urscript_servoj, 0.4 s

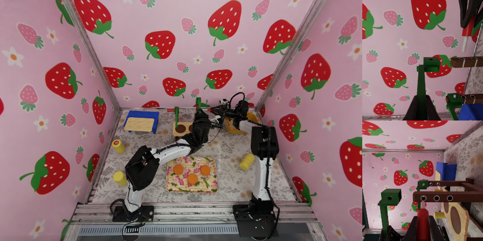R joints 1 134 93 40 -75 90, 545 -139 202, 26 97 0, 0 0 -100, 16. L joints -51 112 85 25 -50 91, 438 -41 305, 100 -3 -3, -2 4 -100, 12. Camera -116 63 893, 64 0 -77, -1 -100 0
servoj([0.0159, 2.3340, 1.6280, 0.6924, -1.3043, 1.5680]) # right
rq_move(211) # right
servoj([-0.8964, 1.9538, 1.4826, 0.4278, -0.8671, 1.5827]) # left
rq_move(223) # left

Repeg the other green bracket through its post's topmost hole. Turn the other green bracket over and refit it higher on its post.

rq_move(255) # right
servoj([-0.9033, 1.9771, 1.4504, 0.4812, -0.8827, 1.5817]) # left
rq_move(255) # left
